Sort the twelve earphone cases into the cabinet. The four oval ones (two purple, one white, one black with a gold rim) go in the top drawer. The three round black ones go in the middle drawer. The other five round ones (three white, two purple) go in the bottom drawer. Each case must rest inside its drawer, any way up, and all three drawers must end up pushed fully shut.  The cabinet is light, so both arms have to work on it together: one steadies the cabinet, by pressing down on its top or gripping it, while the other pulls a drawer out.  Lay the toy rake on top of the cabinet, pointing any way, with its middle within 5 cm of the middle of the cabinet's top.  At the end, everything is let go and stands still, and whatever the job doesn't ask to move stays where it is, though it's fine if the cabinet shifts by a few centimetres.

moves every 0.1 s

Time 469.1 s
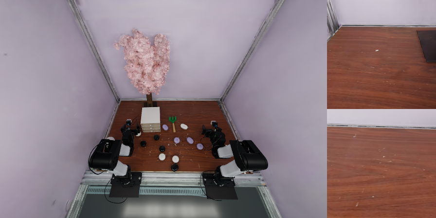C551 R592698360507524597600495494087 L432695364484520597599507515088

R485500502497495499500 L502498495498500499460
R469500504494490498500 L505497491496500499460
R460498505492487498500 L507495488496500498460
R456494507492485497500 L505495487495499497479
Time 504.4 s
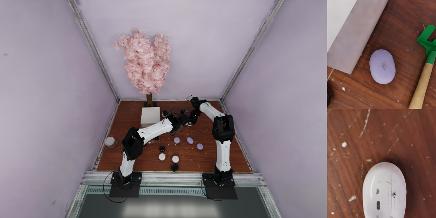C551 R558709378485599506537500593061 L507687356477579557589493545055

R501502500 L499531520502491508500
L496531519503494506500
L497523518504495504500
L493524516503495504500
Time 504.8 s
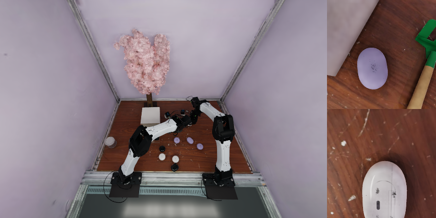C551 R558709378485599505537501593061 L510695359474578557588495547055

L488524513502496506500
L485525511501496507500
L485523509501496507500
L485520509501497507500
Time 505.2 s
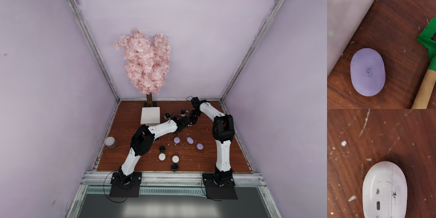C551 R558709378484599505537501593061 L510701361474578557587494548055

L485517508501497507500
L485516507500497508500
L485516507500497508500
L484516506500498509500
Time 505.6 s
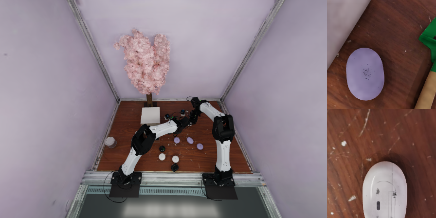C551 R558709378484599505536501593061 L510704362474578557587493549055

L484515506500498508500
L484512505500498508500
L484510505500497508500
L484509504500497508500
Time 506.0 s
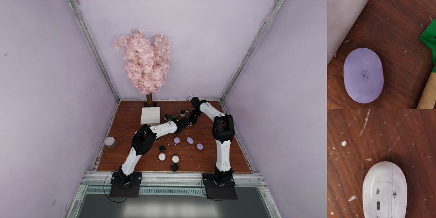C551 R558709378484599505536501593061 L510706362474578557587493549055

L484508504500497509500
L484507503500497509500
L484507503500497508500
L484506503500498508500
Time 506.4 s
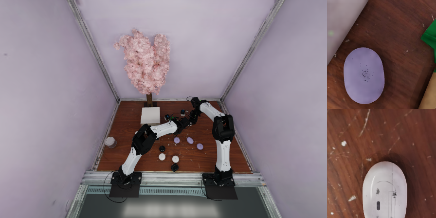C551 R558709378484599505536501593061 L510706362474578557587494549055

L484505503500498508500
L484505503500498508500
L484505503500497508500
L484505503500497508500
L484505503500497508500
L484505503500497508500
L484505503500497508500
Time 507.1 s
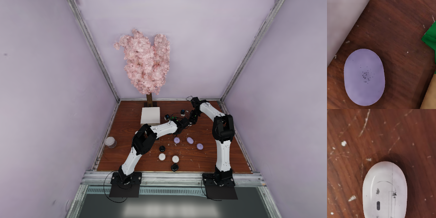C551 R558709378484599505536501593061 L509707363473577557587495549055

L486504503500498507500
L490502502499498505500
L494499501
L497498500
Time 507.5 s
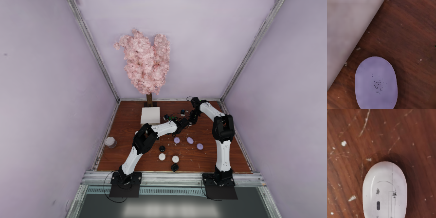C551 R558709378484599505536501593061 L507708363468576556586499550055

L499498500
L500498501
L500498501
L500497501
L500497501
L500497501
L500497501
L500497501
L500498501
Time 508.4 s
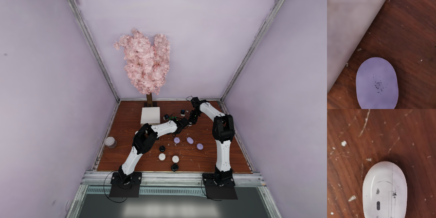C551 R558709378484599505536501593061 L507708363468576556586500550055

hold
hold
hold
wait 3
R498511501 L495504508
